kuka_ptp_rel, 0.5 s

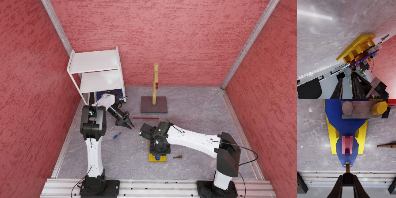R joints 63 105 85 -71 -2 63, 148 -2 114, -4 1 -100, 0 -100 -1, 18. L joints -5 127 96 -88 45 -17, 317 162 94, -40 -67 -62, 53 -72 44, 16. Camera -116 57 901, 63 0 -77, 1 -100 1

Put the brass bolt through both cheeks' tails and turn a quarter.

R: PTP_REL {A1 0.03, A2 0.11, A3 -1.27, A4 1.40, A5 0.00, A6 0.03}
R: GRIP(4.3)
L: GRIP(15.1)
